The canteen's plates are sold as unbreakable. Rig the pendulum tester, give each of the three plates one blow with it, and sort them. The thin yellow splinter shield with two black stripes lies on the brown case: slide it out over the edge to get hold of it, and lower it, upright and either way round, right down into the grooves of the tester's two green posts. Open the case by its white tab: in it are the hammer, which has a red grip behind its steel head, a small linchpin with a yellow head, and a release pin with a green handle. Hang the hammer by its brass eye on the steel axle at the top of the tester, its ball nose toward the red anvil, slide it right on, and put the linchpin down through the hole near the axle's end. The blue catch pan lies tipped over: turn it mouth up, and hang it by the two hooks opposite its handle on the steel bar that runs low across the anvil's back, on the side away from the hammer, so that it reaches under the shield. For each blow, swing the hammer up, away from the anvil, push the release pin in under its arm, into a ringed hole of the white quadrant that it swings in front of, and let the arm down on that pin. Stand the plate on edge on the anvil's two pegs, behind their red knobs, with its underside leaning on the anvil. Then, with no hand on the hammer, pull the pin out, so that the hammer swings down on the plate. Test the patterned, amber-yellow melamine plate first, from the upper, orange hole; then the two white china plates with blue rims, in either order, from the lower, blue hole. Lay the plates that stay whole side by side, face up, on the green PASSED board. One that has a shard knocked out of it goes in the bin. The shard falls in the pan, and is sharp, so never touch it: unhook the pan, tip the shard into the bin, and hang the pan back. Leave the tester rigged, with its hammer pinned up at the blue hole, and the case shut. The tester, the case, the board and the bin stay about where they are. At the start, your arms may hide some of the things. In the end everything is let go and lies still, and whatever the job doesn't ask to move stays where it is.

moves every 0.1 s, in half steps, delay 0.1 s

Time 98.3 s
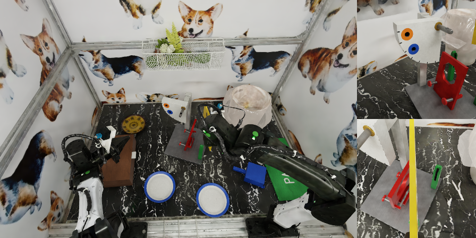C551 R532646357495563577600499507005 L450657355570509571571499429000

R502518564506550499496
R503510550509540500496
R502508544509536500496
R502504542512532501496
R501504545512530501496
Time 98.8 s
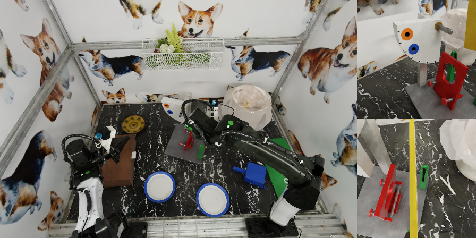C551 R531650364511565575599499486005 L450657355570509571571499429000

R500508543512526498496
R501504533512520496496
R500500531512518496496
R500498531512518498496
R500500534512518498496
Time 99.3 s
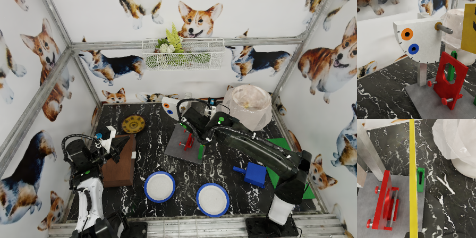C551 R531653367517565574597500477005 L450657355570509571571499429000

R500504534512518496496
R499504532511518494496
R500500530511514494496
R501496524511512494496
R505494522511510494496
